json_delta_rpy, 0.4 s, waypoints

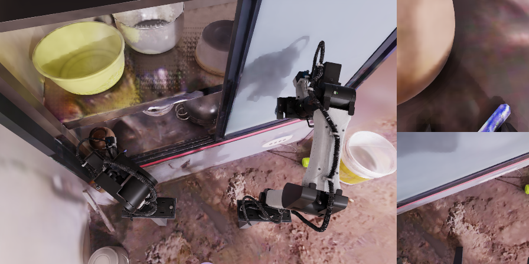R 273 -271 304, 46 1 -89, 0 -100 -1, 94. L 216 395 13, 73 15 -67, 18 -98 -1, 53. Camera -163 46 909, 50 0 -87, 3 -100 2

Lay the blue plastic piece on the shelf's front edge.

{"right": {"position": {"x": 0.0, "y": 0.0, "z": 0.1}}, "left": {"position": {"x": -7.1, "y": -6.3, "z": -10.5}, "rotation": {"roll": -0.9, "pitch": 1.3, "yaw": 0.6}, "grip": 0.52}}
